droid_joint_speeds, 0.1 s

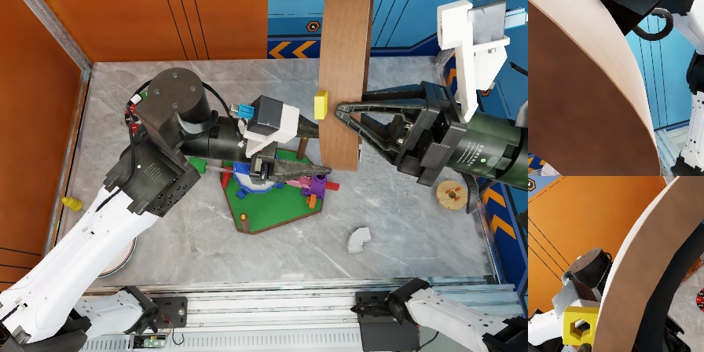R joints 27 72 112 -43 -42 31, 207 -72 568, 36 93 -4, 79 -33 -52, 18. L joints -41 85 91 -5 59 9, 203 -61 476, -17 -98 1, -97 17 -19, 43. Camera 33 21 837, 36 -1 -93, -3 -100 0

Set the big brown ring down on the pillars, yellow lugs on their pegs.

[0.00, 0.00, -0.01, 0.00, 0.00, -0.01, 1.00, 0.00, -0.01, 0.00, 0.00, 0.04, 0.00, 0.39]
